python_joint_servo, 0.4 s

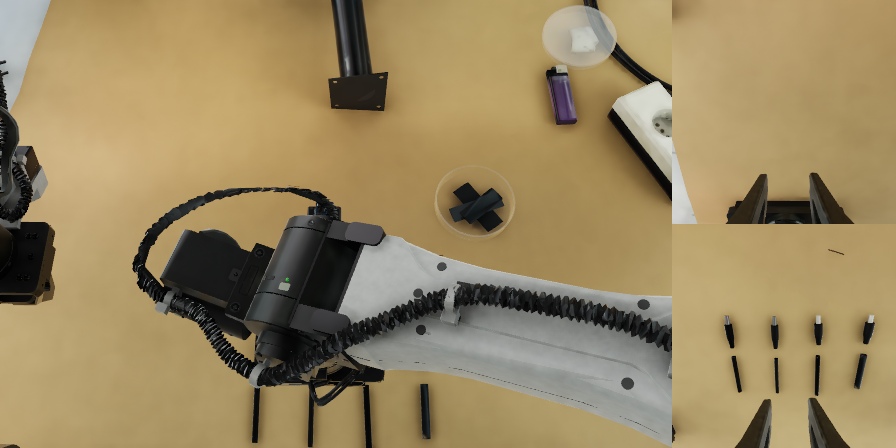R joints 70 107 86 -68 5 70, 135 18 105, 9 0 -100, 0 -100 0, 26. L joints -1 75 51 -67 0 -1, 198 308 94, -1 0 -100, 0 -100 0, 30. Camera 2 -3 711, 40 2 -92, 1 -100 -1
right.servo_j([1.224, 1.873, 1.508, -1.180, 0.088, 1.226])
right.gripper.move(0.026)
left.servo_j([-0.015, 1.312, 0.893, -1.164, 0.000, -0.013])
left.gripper.move(0.030)

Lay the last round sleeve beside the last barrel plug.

finish()
